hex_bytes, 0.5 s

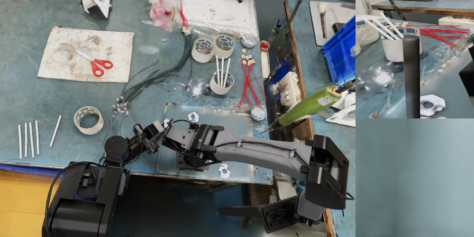R 131 731 147, 1 100 0, 100 -1 -7, 30. L 44 652 247, 79 5 62, 61 13 -78, 7. Camera 744, 12 91 39, 99 -13 0

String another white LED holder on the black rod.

9016C9316A2890EAE4BC6800800800800800800FFF
